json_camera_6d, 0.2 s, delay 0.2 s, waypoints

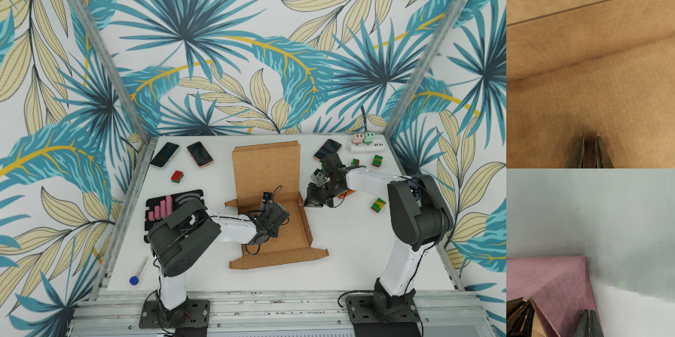R 200 132 937, -48 47 74, 87 38 32, 0. L 45 196 920, 12 2 99, 99 11 -12, 10. Camera 859, -2 -62 -78
{"right": {"position": [0.200, 0.132, 0.937], "rotation": [0.136, -0.798, 0.587, 0.867, 0.382, 0.319], "gripper": 0.000}, "left": {"position": [0.045, 0.196, 0.920], "rotation": [0.116, -0.993, 0.011, 0.986, 0.114, -0.120], "gripper": 0.010}}

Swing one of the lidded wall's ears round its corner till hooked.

{"right": {"position": [0.209, 0.117, 0.930], "rotation": [0.136, -0.820, 0.556, 0.859, 0.377, 0.346], "gripper": 0.000}, "left": {"position": [0.041, 0.202, 0.926], "rotation": [0.118, -0.993, 0.027, 0.987, 0.114, -0.113], "gripper": 0.009}}
